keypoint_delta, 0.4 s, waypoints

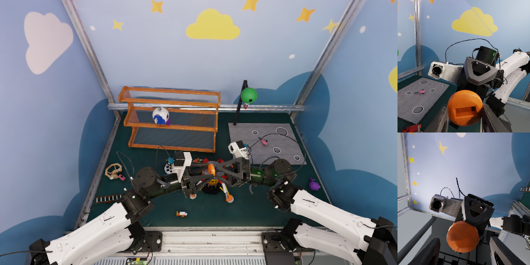R 72 534 286, -98 -17 5, -16 97 18, 61. L 41 530 279, 95 -14 27, 24 -17 -95, 41. Camera 882, 2 77 64, 100 -2 0

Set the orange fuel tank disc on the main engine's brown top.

R489494499499498499499507502 L500500500497502513503498488
